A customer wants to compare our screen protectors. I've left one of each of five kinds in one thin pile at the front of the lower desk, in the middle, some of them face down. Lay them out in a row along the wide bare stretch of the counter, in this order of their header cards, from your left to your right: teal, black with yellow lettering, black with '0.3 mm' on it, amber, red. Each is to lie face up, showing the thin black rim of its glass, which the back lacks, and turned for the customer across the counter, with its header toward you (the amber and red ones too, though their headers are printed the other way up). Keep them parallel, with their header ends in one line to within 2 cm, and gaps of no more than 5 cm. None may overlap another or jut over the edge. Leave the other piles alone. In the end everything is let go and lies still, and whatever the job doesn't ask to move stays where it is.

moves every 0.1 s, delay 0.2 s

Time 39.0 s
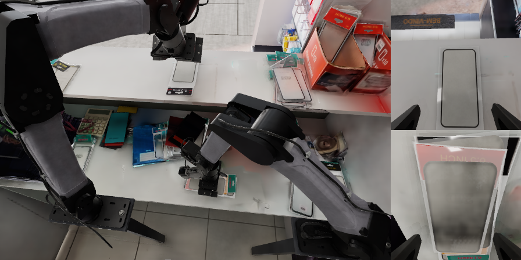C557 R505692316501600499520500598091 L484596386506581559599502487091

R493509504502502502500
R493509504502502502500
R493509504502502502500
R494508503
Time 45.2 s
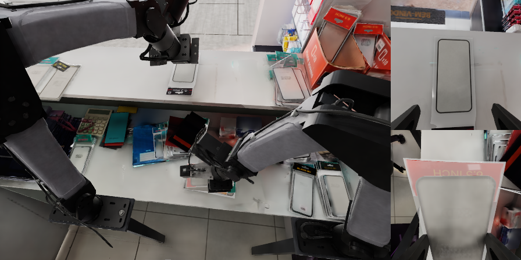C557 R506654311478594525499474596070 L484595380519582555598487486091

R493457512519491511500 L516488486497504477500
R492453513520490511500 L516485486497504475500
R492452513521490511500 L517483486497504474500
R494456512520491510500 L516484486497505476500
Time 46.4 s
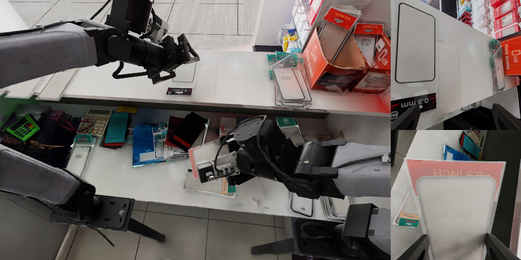C557 R509616312446568549483434573070 L488589365563564544575435488091

R493458513517490511500 L514478486498507476500
R489454516518489513500 L515476486498507475500
R487449519519489514500 L515474486498507474500
R487451519518490514500 L514476487499506477500
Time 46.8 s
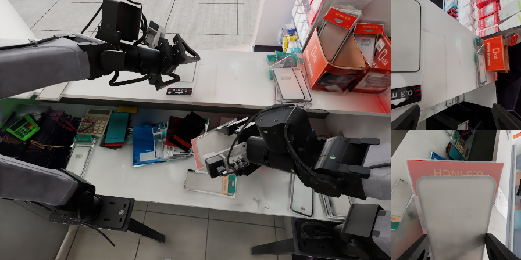C557 R510606315438558552482424563070 L490587361575553540561421490091

R486445523520489516500 L513474486499506476500
R484438526522488517500 L513471487499507474500
R484439526522489517500 L511473487499507477500
R484435530524488517500 L511472487499507476500
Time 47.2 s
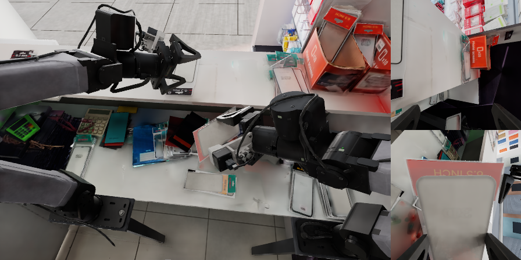C557 R511600319430549552483418554070 L493585358584540537545411494091

R485434534525487517500 L511470485499507475500
R487439533524488516500 L510472485499507477500
R491440534526487515500 L514470479499509477500
R494442533526487514500 L518468475499510477500
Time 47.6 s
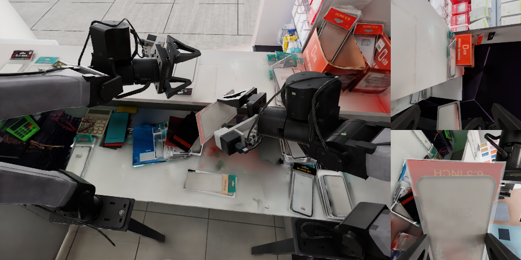C557 R511591327422535551487410542070 L495582355590525535527404499091

R497445534526488513500 L519471472499510479500
R498450529525488512500 L519476474500509483500
R499457523523489510500 L516480480501507488500
R500462519521491508500 L513484486502506492500
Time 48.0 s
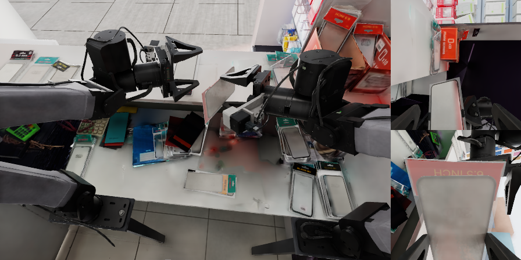C557 R512583337415522548492405530070 L498578350595510531509401503091

R500466516519492507500 L511489490502504494500
R500468515518493506500 L509493492502503495500
R500471515517495505500 L509495493501502496500
R500473515516496505500 L508498495501502497500
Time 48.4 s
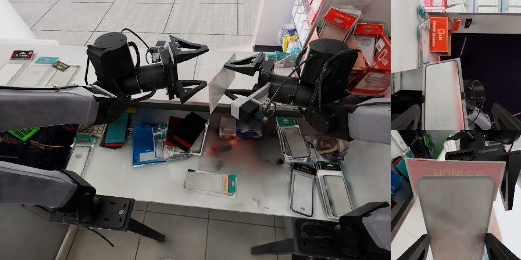C557 R514579342411514544495402520070 L502574345597503526502400503091

R500475515515496505500 L507499496
R501476515514497505500 L507500496
R501477514513498504500 L506501497
R500477511512498504500 L505501498
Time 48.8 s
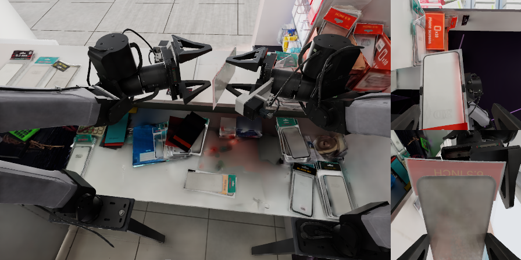C557 R515578344409510541496401515070 L504573344597501525500400503091

R498478510512499503500 L504501499
R498480510511499503500 L503501499
R498482510510500503500 L503502499
R498482510509500503500 L502503500
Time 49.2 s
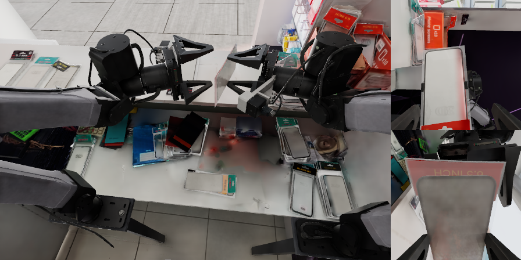C557 R515576345408508539497401512070 L505572343597500525500400502091

R499484508508501502500 L501503500
R500487505507501502500
R501492503505500501500
R501496502
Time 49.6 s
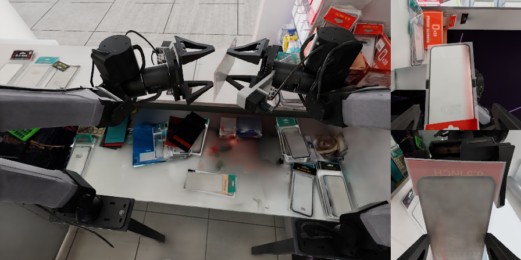C557 R515573347408504539498400507070 L505573343597500524499400502091

hold
hold
hold
hold
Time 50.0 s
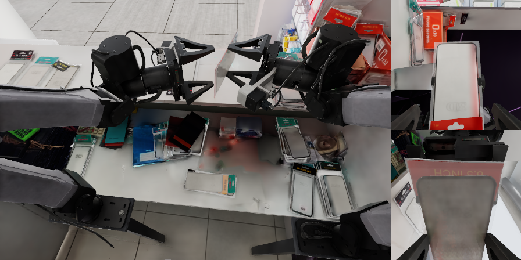C557 R515572347408502540499400503070 L505573343597499524499400502091

L504500497
L508499495500501499500
L510499495
L509498497501500499500
L506496500
L506495500
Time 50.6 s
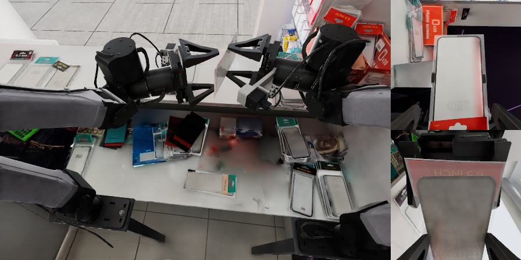C557 R515572347408502540499400503070 L508574341598500521499400503091

L507494501
L507494501
L504493503
L502492504
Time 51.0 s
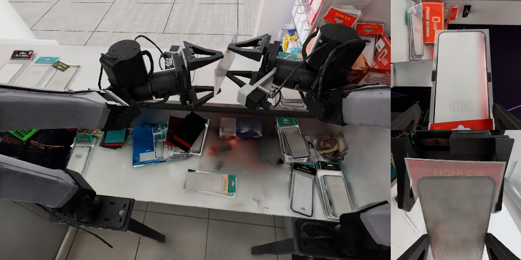C557 R515571347408502540499400503070 L510574339598500521500400503091

L501491504502499498500
L501491504
L501491504
L501491503
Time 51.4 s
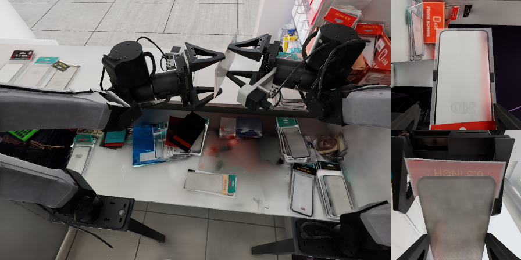C557 R515571347408502540499400503070 L510575339598500521500400503091

L501491503
L501491503
L501492503
L500495502
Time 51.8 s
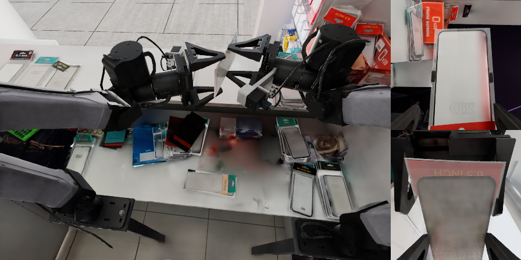C557 R515572347408502540499400503070 L511574340598499521499400502091

L500498502
hold
hold
L500501500500499500495
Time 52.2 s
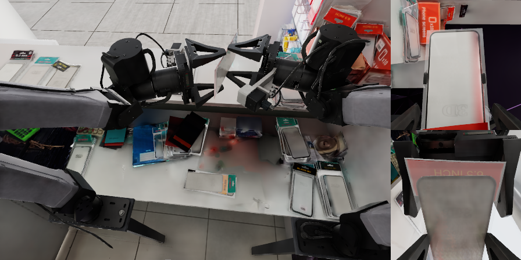C557 R515572347408502540499400503070 L511572340598498521498400501091

L500500500500499500495
L500501500500499500490
L500501500500500500490
L500501499500500500490
L500501499500500500490
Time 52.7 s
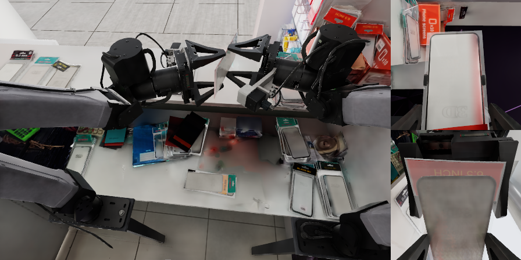C557 R515572347408502540499400503070 L511572340597498522498400501081

L500501499500500501490
L500501499500501501490
L500501499500501500490
L500500499500501500495
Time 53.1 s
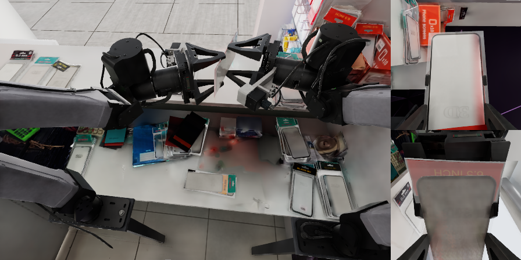C557 R515571347408502540499400503070 L511572341597498523498400501070

L500500499500501500495
L500501499500501501495
L500501499500501500505
hold
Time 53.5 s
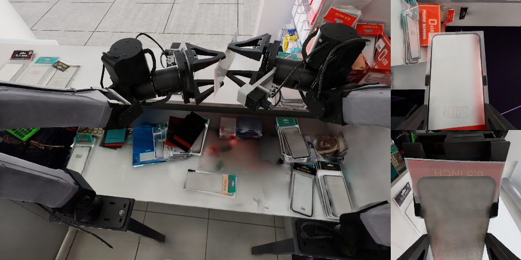C557 R515571347408502540499400503070 L511572341597498523498400501070

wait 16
R500501499499500500522
R500501500499500500522
R500501500499500500513
hold
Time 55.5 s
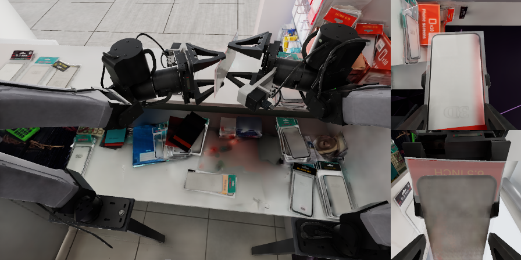C557 R515572347408502540499400503091 L511572340598498522498400501070

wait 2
R508504494497502500500 L493504508501497508500
R517507489495503500500 L487507516503495516500
R517519482490507498500 L484509521504494521500
R514523480487510496500 L482503522507494523500
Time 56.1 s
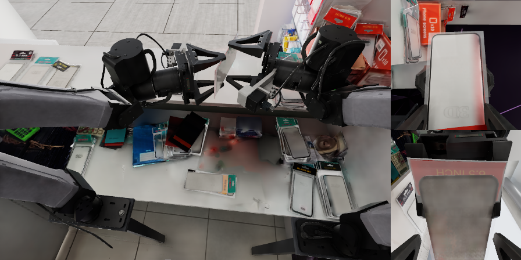C557 R516573346408503540498400505091 L511574341597501522501400501070

R507521485488509496500 L487503513506496519500
R505528489486511494500 L487508511504496520500
R503534490485513493500 L487511511504495522500
R503534490486513493500 L486507513504495520500
